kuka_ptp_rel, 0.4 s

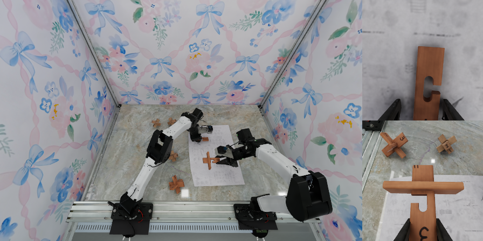R joints 12 77 49 -48 -49 -76, 218 -130 127, -1 77 -64, 100 4 3, 27. L joints -35 147 131 -59 15 48, 427 -51 17, 5 -36 -93, -100 -8 -2, 49. Camera -123 67 879, 63 0 -78, 0 -100 1

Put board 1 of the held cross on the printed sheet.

R: GRIP(16.7)
L: PTP_REL {A1 -0.01, A2 -0.88, A3 -0.26, A4 -0.05, A5 0.00, A6 0.02}
L: GRIP(70.9)
